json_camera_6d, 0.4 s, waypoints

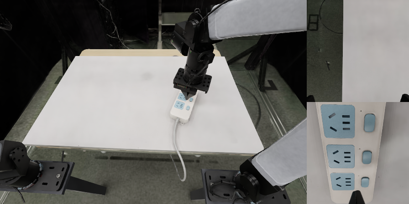R 119 -19 488, 2 58 81, 91 32 -25, 0. L -389 -179 325, 6 14 99, 100 1 -6, 95. Camera 461, -2 -59 -81
{"right": {"position": [0.119, -0.019, 0.488], "rotation": [0.405, -0.750, 0.523, 0.914, 0.318, -0.252], "gripper": 0.000}, "left": {"position": [-0.389, -0.179, 0.325], "rotation": [0.022, -0.989, 0.144, 0.998, 0.014, -0.060], "gripper": 0.095}}

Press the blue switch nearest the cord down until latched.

{"right": {"position": [0.120, -0.014, 0.488], "rotation": [0.406, -0.742, 0.533, 0.913, 0.310, -0.264], "gripper": 0.000}, "left": {"position": [-0.389, -0.179, 0.325], "rotation": [0.022, -0.989, 0.144, 0.998, 0.014, -0.060], "gripper": 0.095}}
